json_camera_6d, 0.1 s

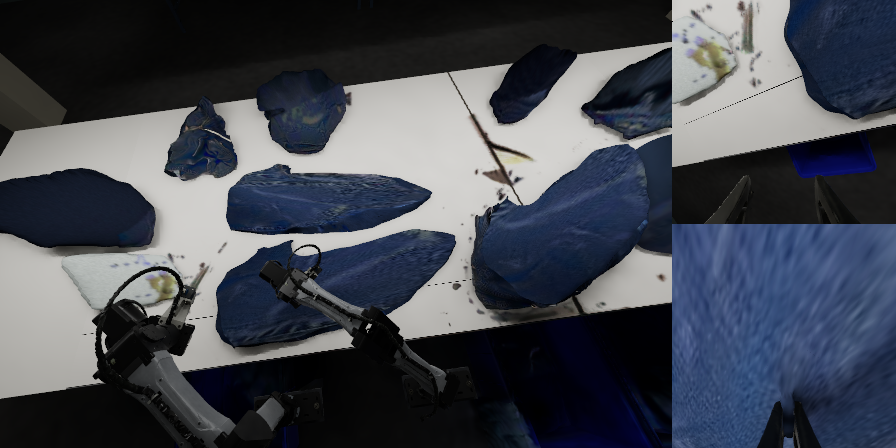R -148 238 913, -15 34 93, 67 72 -15, 9. L -406 273 679, -23 22 95, 93 34 15, 46. Camera 967, -6 -45 -89
{"right": {"position": [-0.148, 0.238, 0.913], "rotation": [0.723, -0.604, 0.336, 0.675, 0.722, -0.152], "gripper": 0.009}, "left": {"position": [-0.406, 0.273, 0.679], "rotation": [0.291, -0.913, 0.287, 0.928, 0.342, 0.147], "gripper": 0.046}}

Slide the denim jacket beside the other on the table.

{"right": {"position": [-0.145, 0.237, 0.915], "rotation": [0.725, -0.614, 0.312, 0.677, 0.719, -0.157], "gripper": 0.000}, "left": {"position": [-0.406, 0.273, 0.679], "rotation": [0.291, -0.913, 0.288, 0.928, 0.342, 0.147], "gripper": 0.047}}
